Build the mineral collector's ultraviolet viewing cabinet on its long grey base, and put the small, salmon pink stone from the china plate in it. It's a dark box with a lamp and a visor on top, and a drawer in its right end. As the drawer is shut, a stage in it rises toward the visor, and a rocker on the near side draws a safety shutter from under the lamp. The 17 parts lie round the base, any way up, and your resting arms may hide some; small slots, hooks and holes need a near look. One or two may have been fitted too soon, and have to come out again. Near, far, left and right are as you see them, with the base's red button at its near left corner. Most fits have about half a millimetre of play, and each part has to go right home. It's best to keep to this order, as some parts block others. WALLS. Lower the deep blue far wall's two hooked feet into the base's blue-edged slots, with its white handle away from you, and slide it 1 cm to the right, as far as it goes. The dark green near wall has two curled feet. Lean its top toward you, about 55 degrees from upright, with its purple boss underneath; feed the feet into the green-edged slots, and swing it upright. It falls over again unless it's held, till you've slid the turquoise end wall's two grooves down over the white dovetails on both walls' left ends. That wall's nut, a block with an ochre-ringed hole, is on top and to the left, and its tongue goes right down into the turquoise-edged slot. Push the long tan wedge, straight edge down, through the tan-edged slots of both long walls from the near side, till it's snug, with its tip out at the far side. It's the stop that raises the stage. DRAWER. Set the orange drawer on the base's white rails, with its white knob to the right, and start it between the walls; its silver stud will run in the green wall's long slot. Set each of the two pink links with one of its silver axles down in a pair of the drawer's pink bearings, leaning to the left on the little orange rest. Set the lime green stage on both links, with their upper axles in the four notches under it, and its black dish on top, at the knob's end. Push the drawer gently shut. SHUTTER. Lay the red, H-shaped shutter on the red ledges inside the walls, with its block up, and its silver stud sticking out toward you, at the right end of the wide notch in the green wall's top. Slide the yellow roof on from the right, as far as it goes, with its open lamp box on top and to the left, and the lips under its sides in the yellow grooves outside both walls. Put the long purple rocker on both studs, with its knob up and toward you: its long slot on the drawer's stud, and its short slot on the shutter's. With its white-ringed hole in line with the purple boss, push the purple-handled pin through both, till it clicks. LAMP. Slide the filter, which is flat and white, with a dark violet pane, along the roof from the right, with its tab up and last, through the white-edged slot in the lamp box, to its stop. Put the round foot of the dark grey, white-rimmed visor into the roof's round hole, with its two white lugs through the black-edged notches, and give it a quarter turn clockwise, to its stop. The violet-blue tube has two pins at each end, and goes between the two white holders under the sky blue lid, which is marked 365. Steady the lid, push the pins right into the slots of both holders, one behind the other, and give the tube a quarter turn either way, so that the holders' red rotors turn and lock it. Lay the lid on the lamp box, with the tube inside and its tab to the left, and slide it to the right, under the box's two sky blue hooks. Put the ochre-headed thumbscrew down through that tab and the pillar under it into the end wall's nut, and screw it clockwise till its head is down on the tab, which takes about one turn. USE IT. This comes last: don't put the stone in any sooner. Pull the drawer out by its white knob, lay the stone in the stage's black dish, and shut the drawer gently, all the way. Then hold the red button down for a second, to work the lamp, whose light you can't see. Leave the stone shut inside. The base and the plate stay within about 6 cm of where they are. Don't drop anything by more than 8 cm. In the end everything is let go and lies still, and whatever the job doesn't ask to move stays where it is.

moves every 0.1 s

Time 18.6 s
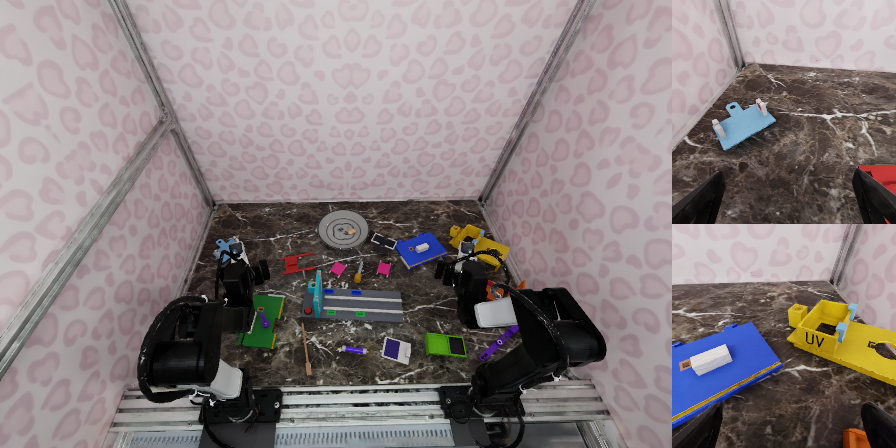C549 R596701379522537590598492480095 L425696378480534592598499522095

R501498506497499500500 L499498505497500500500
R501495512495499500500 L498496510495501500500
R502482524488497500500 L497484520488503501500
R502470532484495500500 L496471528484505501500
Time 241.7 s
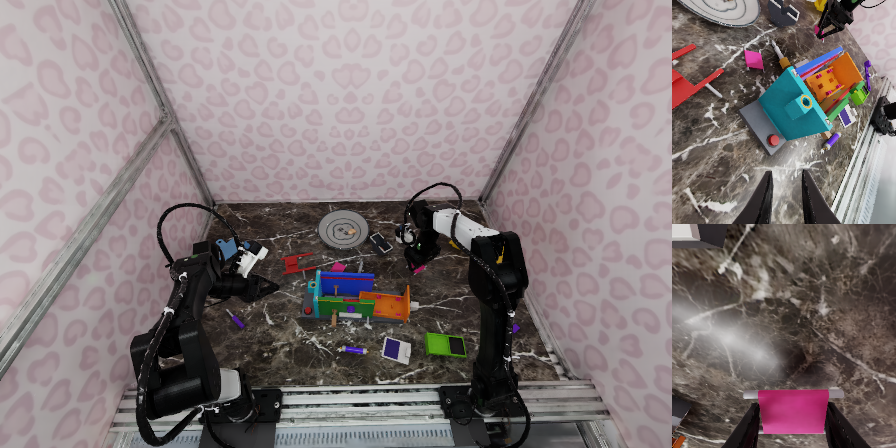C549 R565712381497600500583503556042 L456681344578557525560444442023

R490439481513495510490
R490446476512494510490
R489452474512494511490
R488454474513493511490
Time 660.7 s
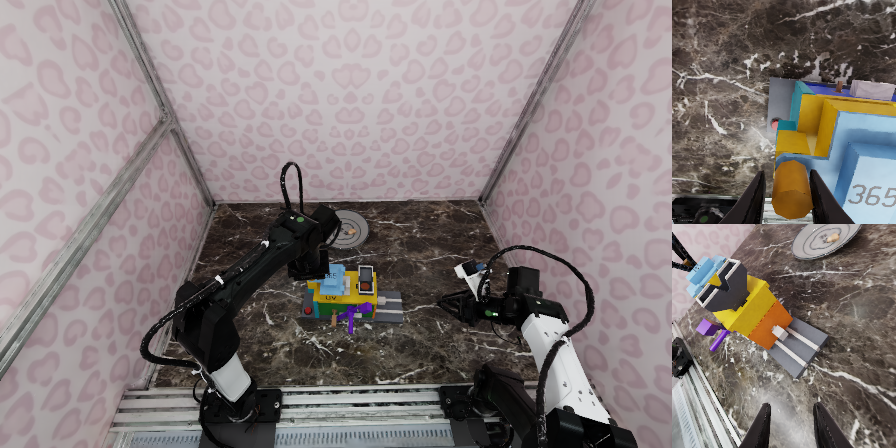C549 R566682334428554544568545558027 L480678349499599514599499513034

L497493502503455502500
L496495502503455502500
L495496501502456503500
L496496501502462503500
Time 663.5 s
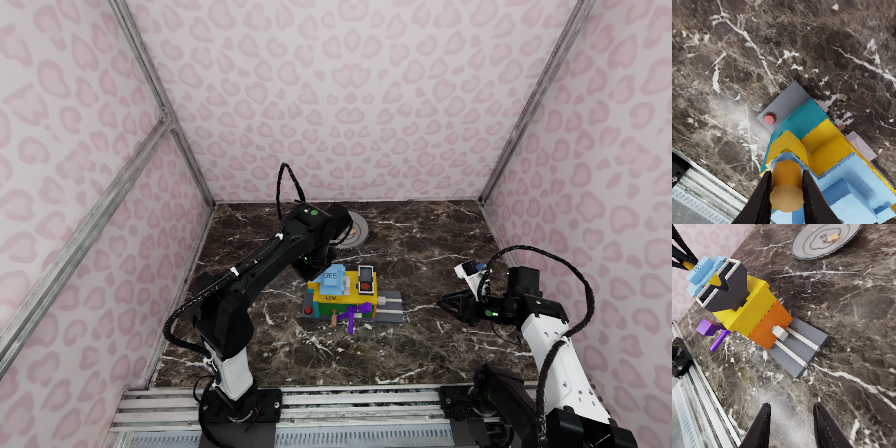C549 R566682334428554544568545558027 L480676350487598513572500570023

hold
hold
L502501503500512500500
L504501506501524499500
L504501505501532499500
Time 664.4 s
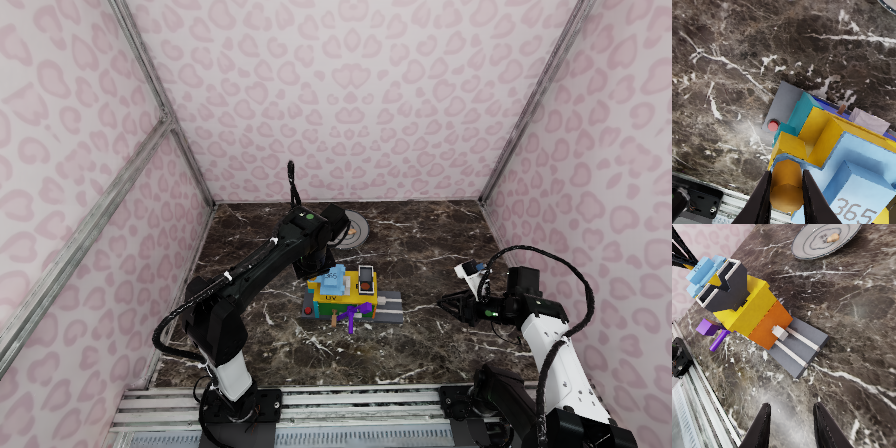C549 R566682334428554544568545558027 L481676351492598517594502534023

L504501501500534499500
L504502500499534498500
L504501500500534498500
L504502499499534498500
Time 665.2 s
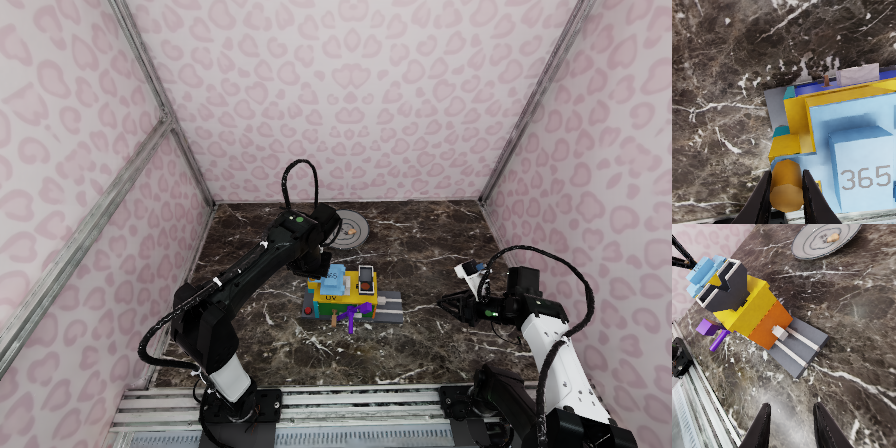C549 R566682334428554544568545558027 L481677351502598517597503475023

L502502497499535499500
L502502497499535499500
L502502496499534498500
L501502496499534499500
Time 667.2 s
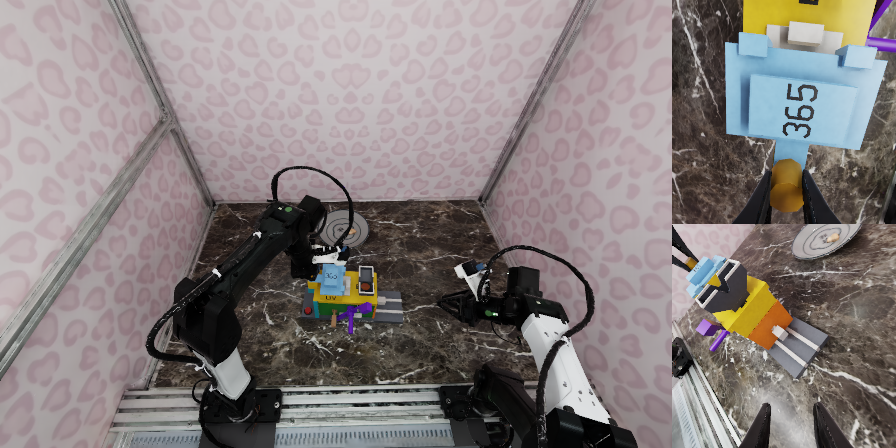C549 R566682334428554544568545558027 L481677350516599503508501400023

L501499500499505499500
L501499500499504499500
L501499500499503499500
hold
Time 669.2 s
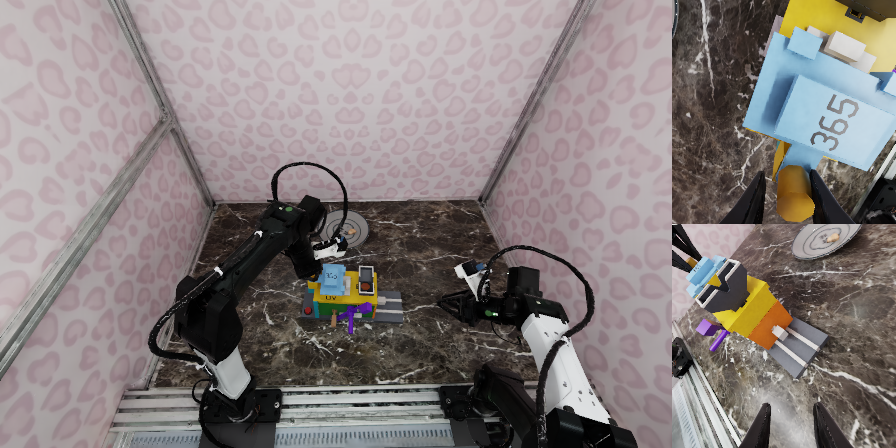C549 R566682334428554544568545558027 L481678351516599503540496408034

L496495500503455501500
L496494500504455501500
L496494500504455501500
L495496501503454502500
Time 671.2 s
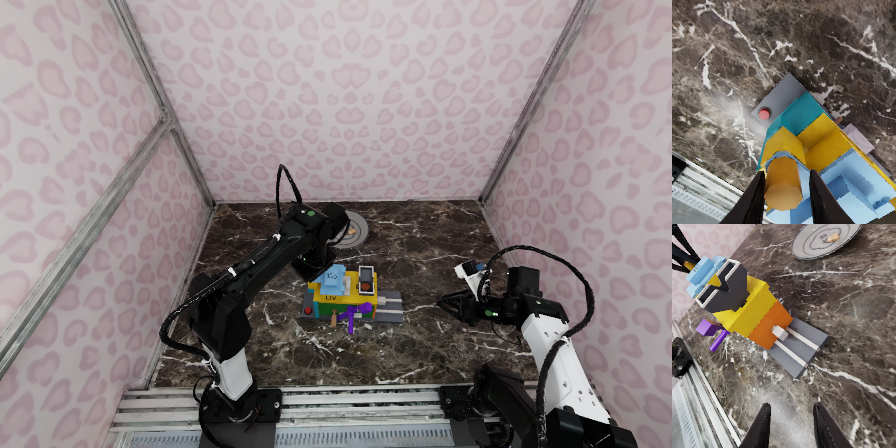C549 R566682334428554544568545558027 L482677350493599511573497568034

L495498501502496506500
L494498500502498506500
L493498500502499506500
L493499500502500506500
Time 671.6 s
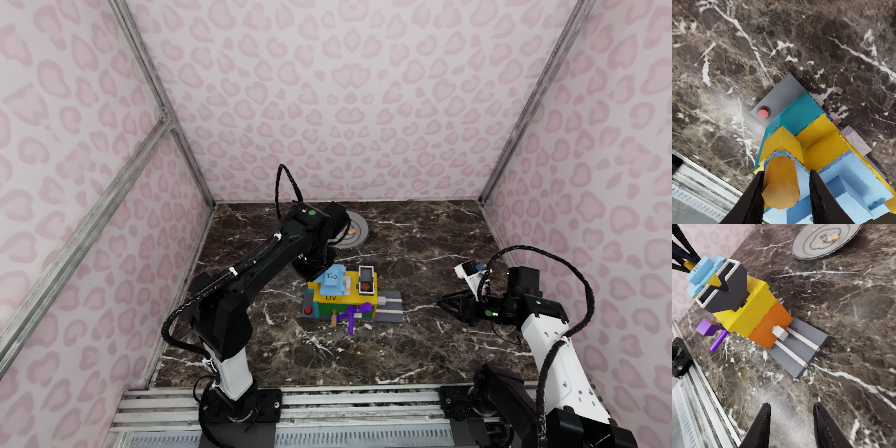C549 R566682334428554544568545558027 L482677350493599511571497570034

L494499500502501506500
L495499500501500505500
L496499500501500504500
L497500501
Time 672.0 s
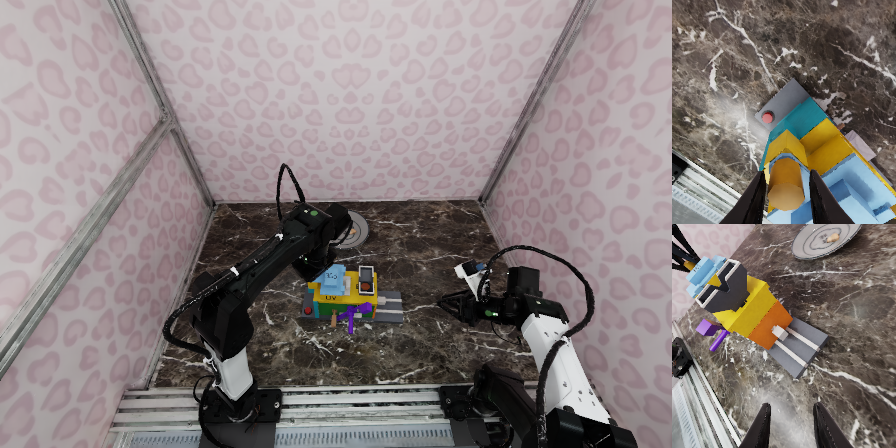C549 R566682334428554544568545558027 L481677350488599512571500570034

hold
hold
hold
hold
L501501499500500499495
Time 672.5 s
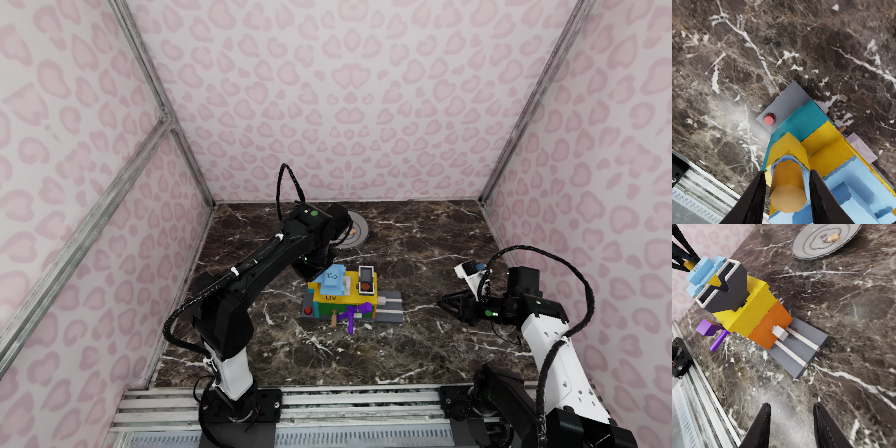C549 R566682334428554544568545558027 L480677351487598513571500570033

L501501499500500499495
L501501499500500499495
L501501499500500499495
L501501499500500499495
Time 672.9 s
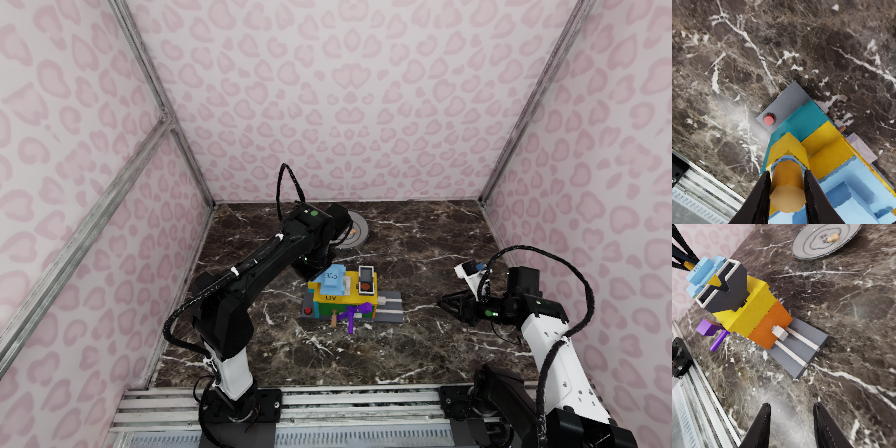C549 R566682334428554544568545558027 L480677351487598513571500570025

L500501500500500499495
L500501500500500500495
L500500499499500500495
L500500499499500500495
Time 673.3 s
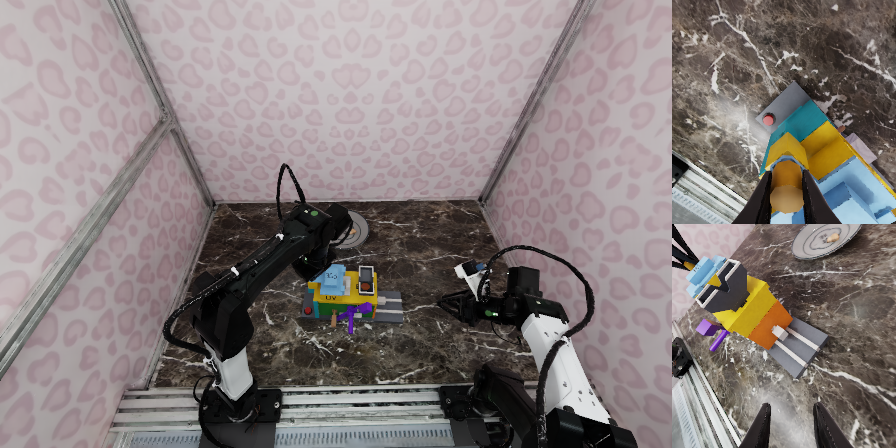C549 R566682334428554544568545558027 L480677351487598513571500570023

L500500499500500500508
hold
hold
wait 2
L502500502500512500500
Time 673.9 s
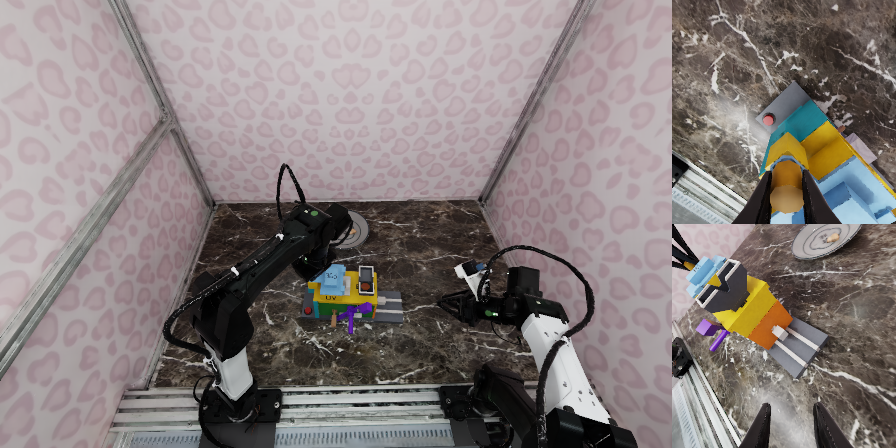C549 R566682334428554544568545558027 L480677351487598513572500570023

L503500505500524500500
L503501504500531500500
L504501504500534500500
L505500503500535499500
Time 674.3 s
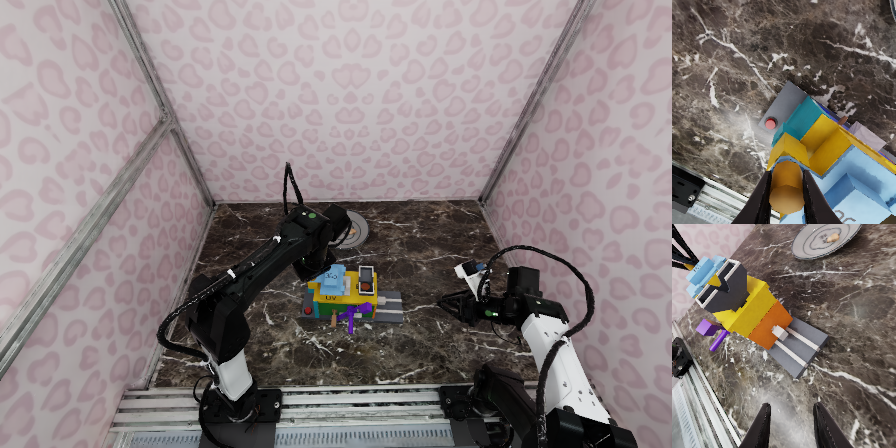C549 R566682334428554544568545558027 L480677351489598516586501552024

L505500502500535499500
L505500502500535499500
L504499502500535499500
L503499501500531499500
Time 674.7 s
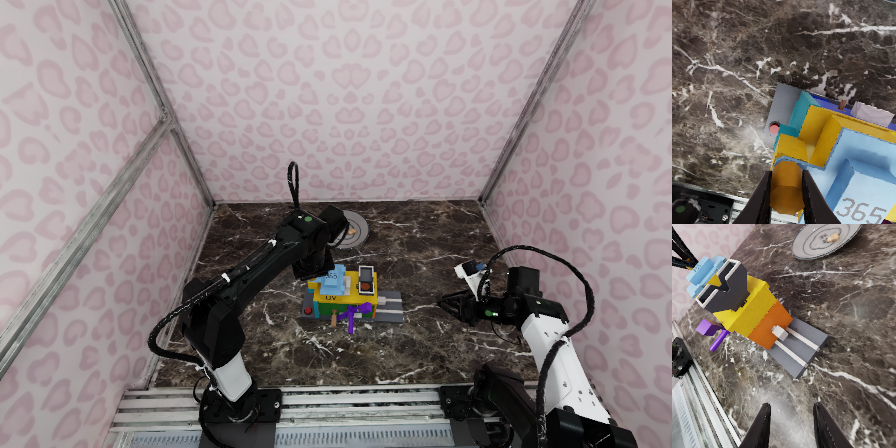C549 R566682334428554544568545558027 L481677351493598518597502524023

L502499501500527498500
L500498501500518498500
L499498501500513498500
L500498500499509499500
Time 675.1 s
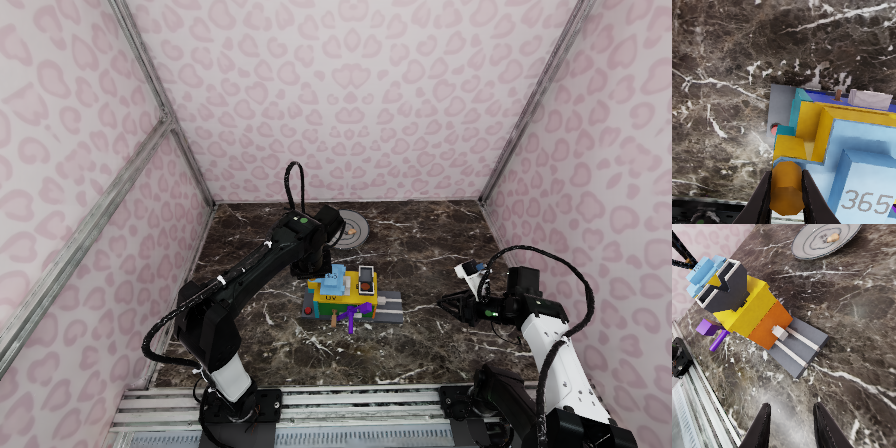C549 R566682334428554544568545558027 L481678351497598518599501510022

L500498500500507499500
L500498500500506499500
L500498500500505499500
L500498500500505499500
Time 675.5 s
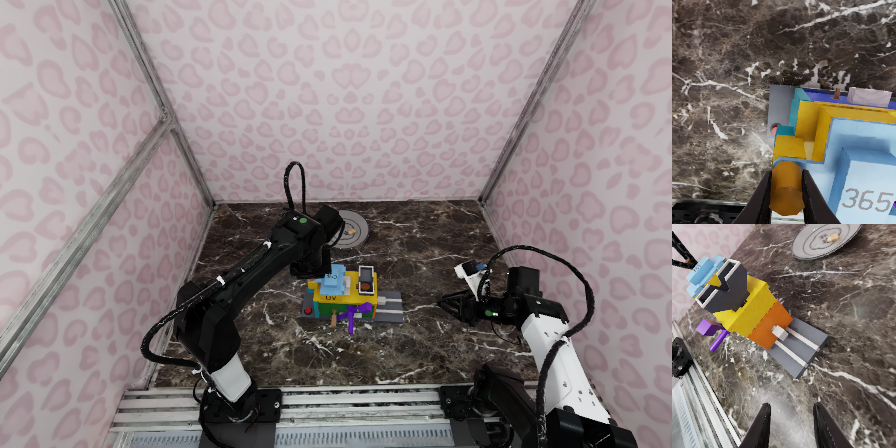C549 R566682334428554544568545558027 L481678351498598518600501507023

L500498500500504499500
L500498500
L500498500
L500498500
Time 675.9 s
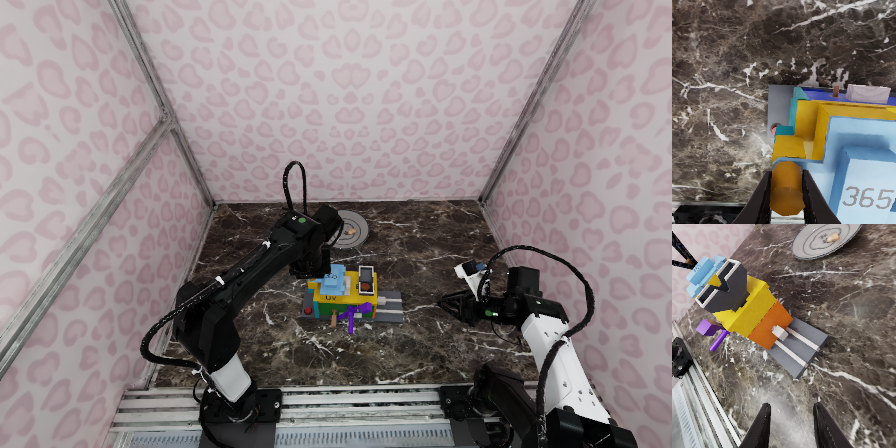C549 R566682334428554544568545558027 L481678351499598517600501504023

L500498501
L500498501
L499498501
L500498501
L500498500500499500514
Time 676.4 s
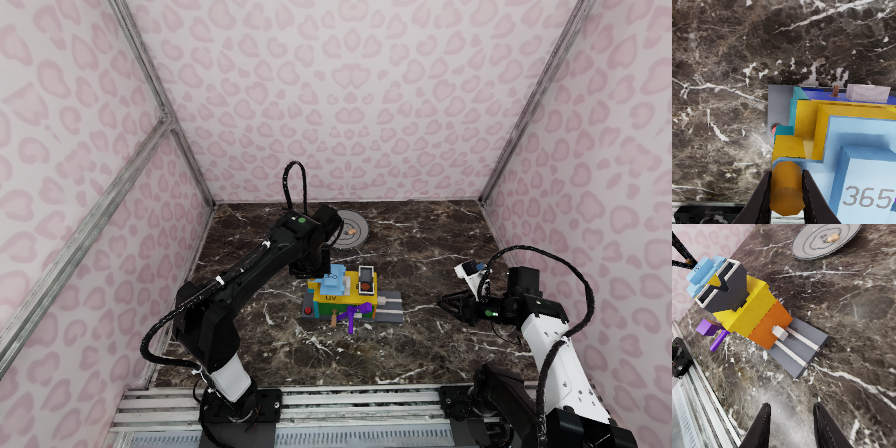C549 R566682334428554544568545558027 L481678350499599517600500503025

L500498500500499500513
L500498501501498500508
L500498502
L500498502
L500499502
L500499502
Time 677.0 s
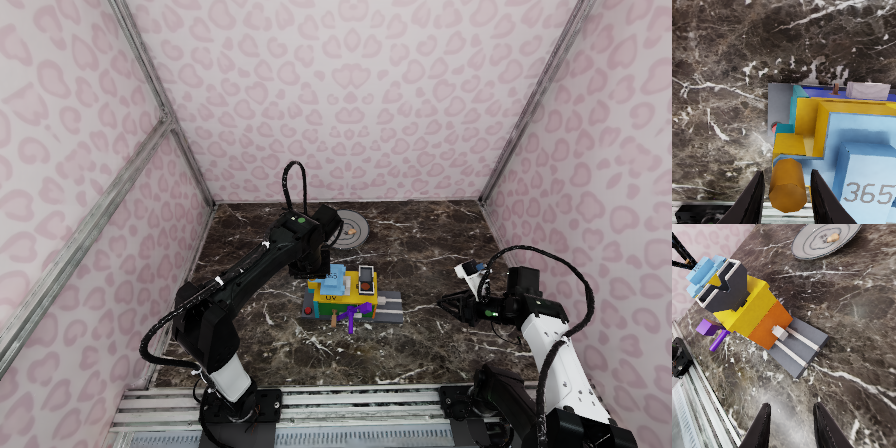C549 R566682334428554544568545558027 L481678350499599517600500503035

L500499502
L500499502
hold
hold
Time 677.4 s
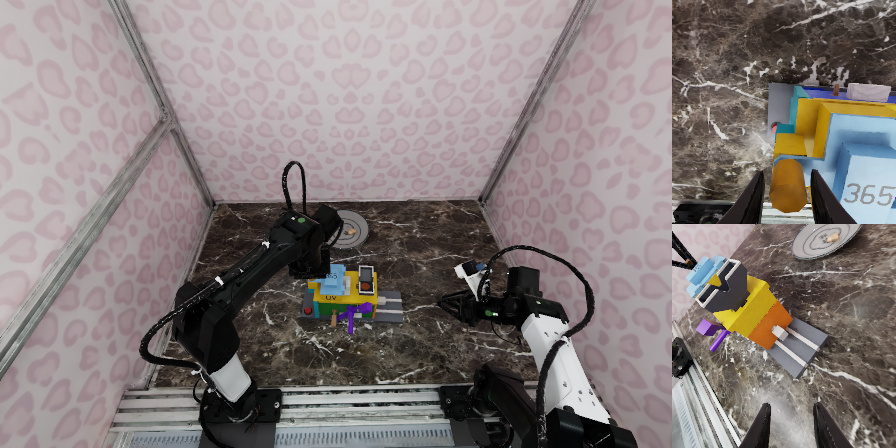C549 R566682334428554544568545558027 L480678350499599517600500504035

R497496519518490493508 L497493489496503502500
R495493538535480486508 L494486477491506503500
R477505548542468485505 L508472473488525489500
R461517550542460487500 L523463472487543474500
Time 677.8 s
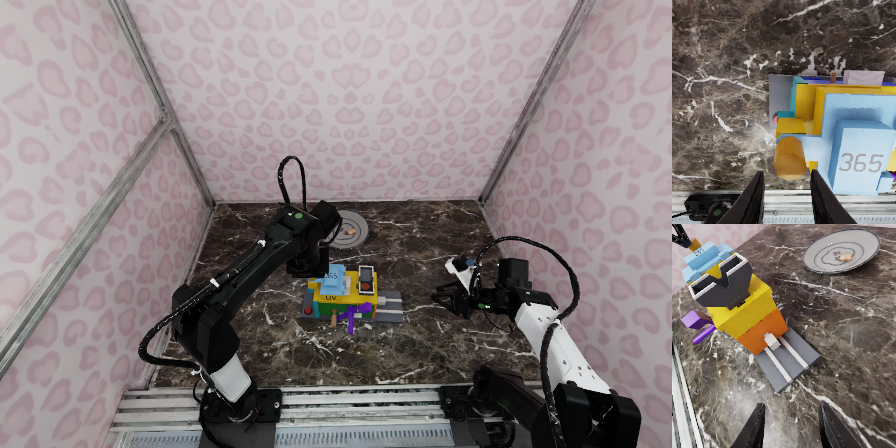C549 R561685342424552539557525578035 L481672347504599512600497495035

R448529537535458491500 L512456485498551460500
R445536526529460495500 L493451500509550451500
R452528514523468498500 L471468514523542452500
R459524508517474500500 L464486521533536455500
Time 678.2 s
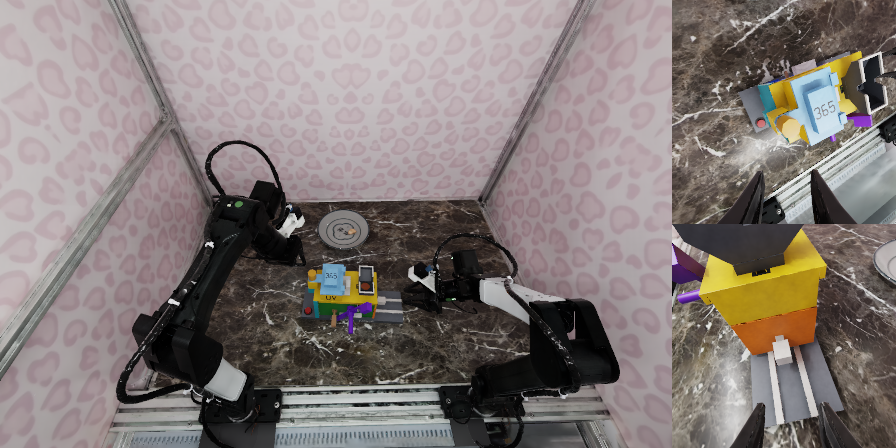C549 R545701346416552514522510597035 L471660349546588513584462463035

R472513503512483502500 L469522510531528462500
R480508501508489502500 L475541504528521467500
R489501502506494502500 L484544494522514473500
R493498502504496502500 L487536490519507478500
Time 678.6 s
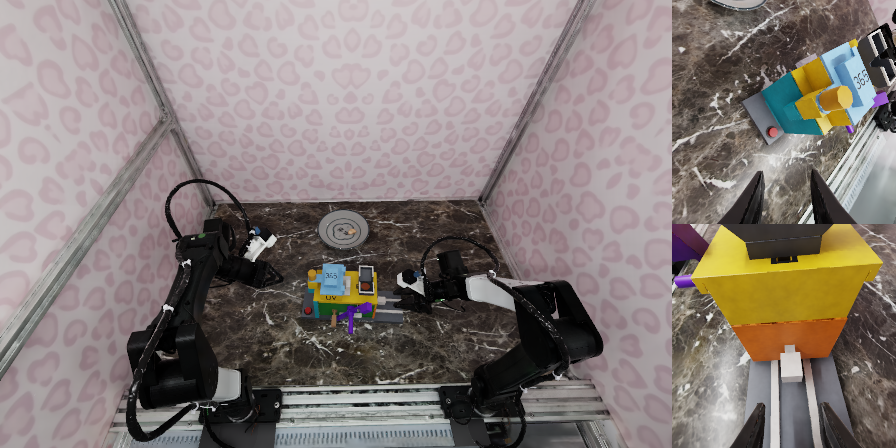C549 R540705346415552508511503599035 L458676346569570518568446449035

R496497501502497502500 L493520493515503483500
R496497501502498502500 L497511493511502487500
R496497501501498502500 L503501498509503490500
R496497500501498502500 L505498500507503492500
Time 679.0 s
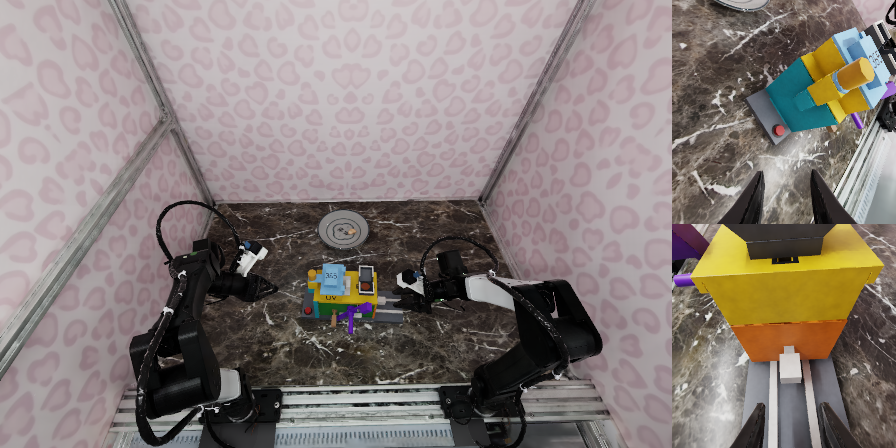C549 R539704346414551507510502599035 L454682344574564523564445446035

R497497500 L507496501506502493500
R498497500 L507495501505502493500
R499498500 L506496500504502493500
L506496500503502493500
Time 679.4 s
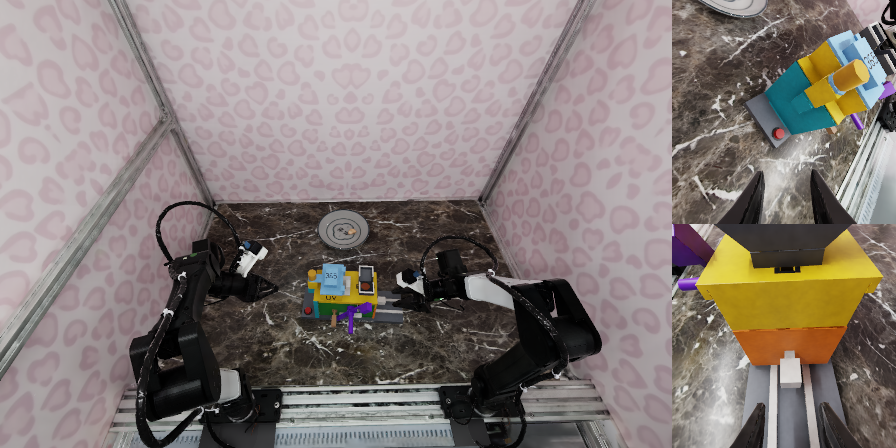C549 R539704346414550507509502600035 L455682344574562524563447444035

L505497500502501494500
L504498500501501495500
L502499501501500497500
hold
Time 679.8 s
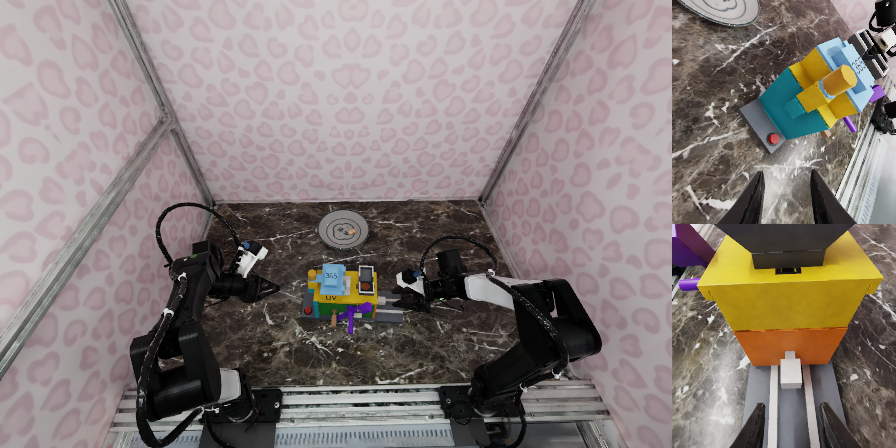C549 R539704346414550507509501600035 L456681344578558525560445442035

hold
hold
hold
R493500510503503501500
R487500519505505502500
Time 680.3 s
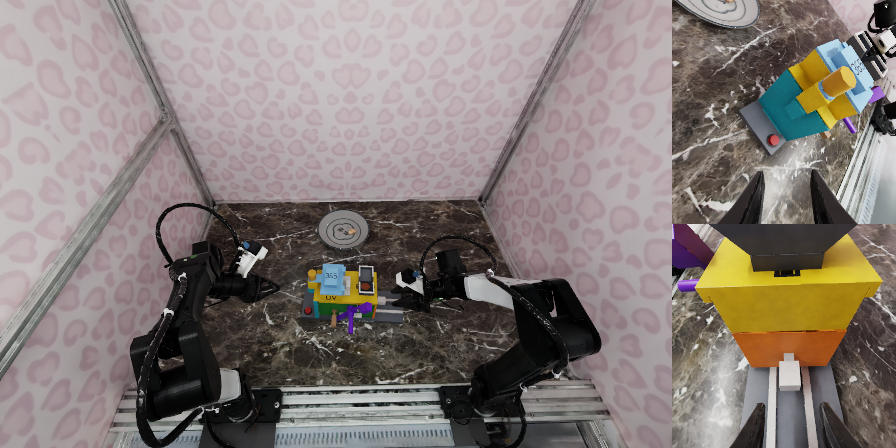C549 R537703347413549507508500600035 L456680344578557525560445442035

R487500519505506502500
R488507511502504500500
R490511503500503498500
R490516497498502497500
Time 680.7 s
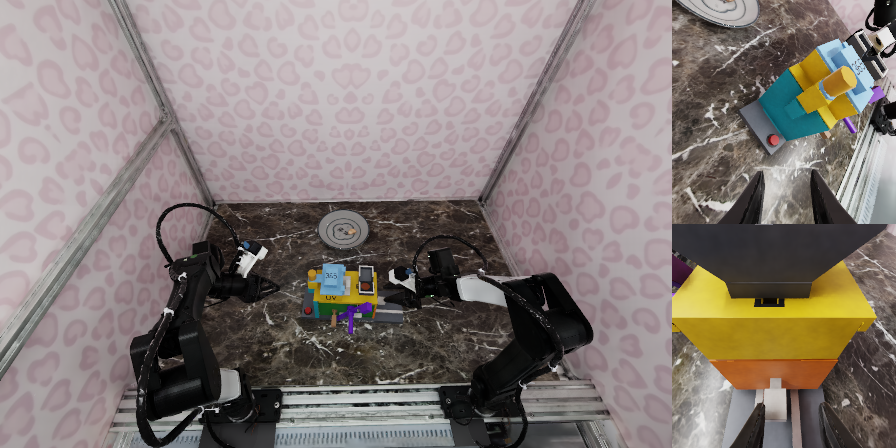C549 R532703350412546508508497600035 L456681344578557525560445442035

R494515496497502497500
R496514498498503497500
R497515498497503497500
R496516497497503496500
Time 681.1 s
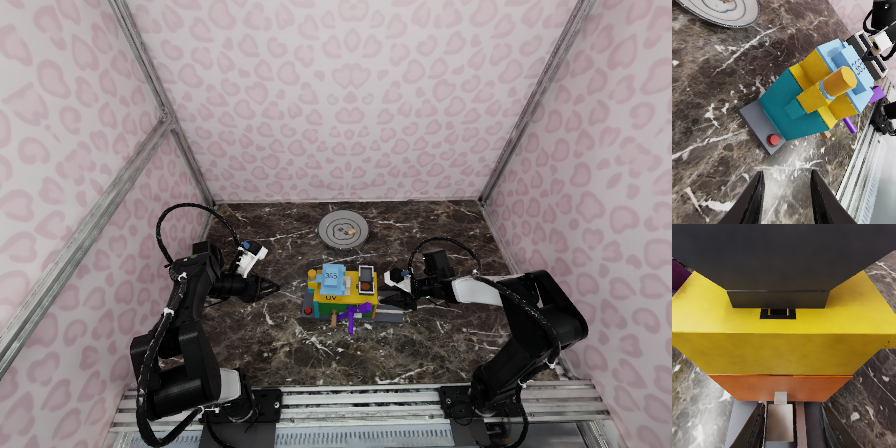C549 R529704349411545507506497600035 L456681344578557525560445442035

R499517497497503496500
R500518495496503495500
R501520493495503495500
R501522491494503494500
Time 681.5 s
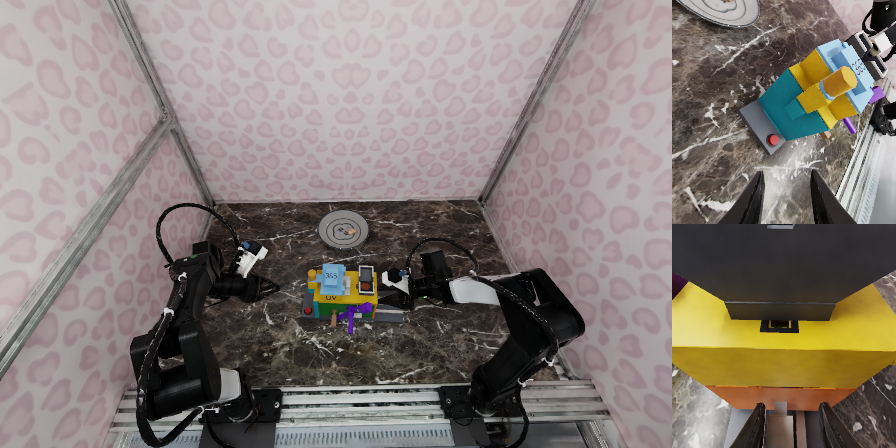C549 R527704349411544507506496600035 L456681344578557525560445442035

R503522491494503494500
R504520493494503494500
R505512498497504495500
R505509500498504496500
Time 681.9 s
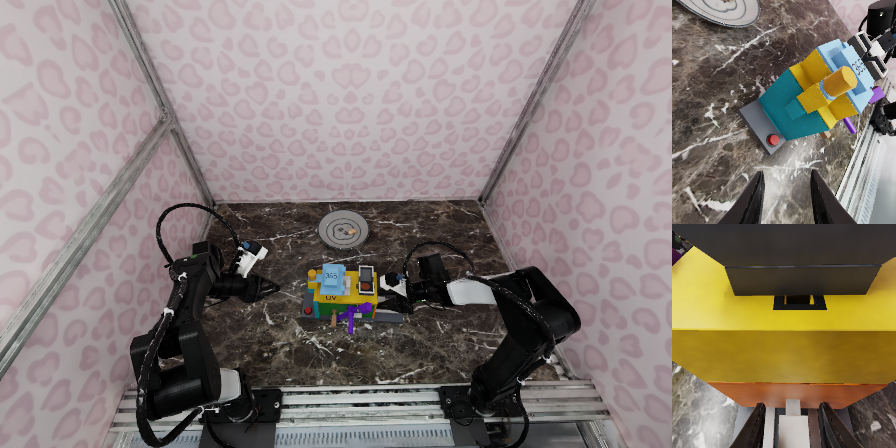C549 R527708347412547505505500600035 L456681344578558525560445442035

R505508499498503496500
R504508499498503497500
R504507498498503497500
R503505499498502498500
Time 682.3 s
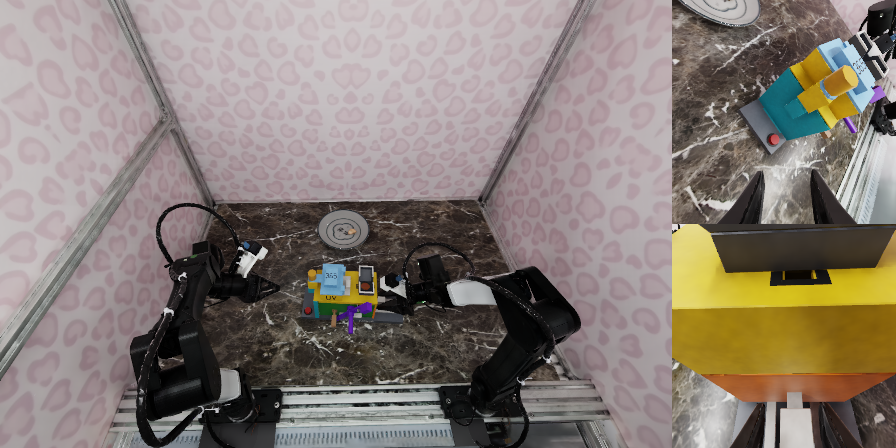C549 R528710347413549506507501600035 L456681344578558525560445442035

R501502500
hold
hold
hold
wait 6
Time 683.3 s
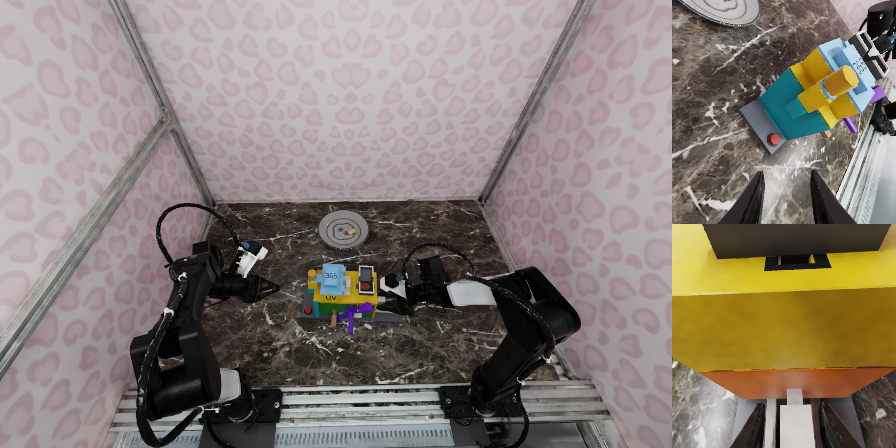C549 R528710347414550506508502600035 L456681344578558525560445442035

R500498501501500501465
R500498501501500501465
R500499500501500501483
R500499500501500501483
R500499500501500501483
